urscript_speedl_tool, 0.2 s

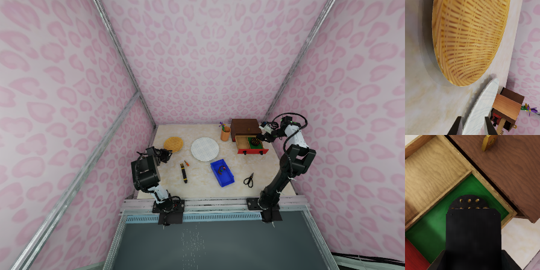R 474 711 570, -33 85 40, 69 -7 72, 48. L -262 817 503, 44 53 73, 13 -84 53, 19. Camera 887, 0 77 64, 100 1 0

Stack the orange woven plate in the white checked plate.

speedl(in_tool([-0.026, 0.036, 0.010, 0.01, -0.07, 0.07]), a=5) # right
rq_move(156) # right
speedl(in_tool([0.042, -0.041, -0.002, -0.04, 0.13, 0.02]), a=5) # left
rq_move(202) # left
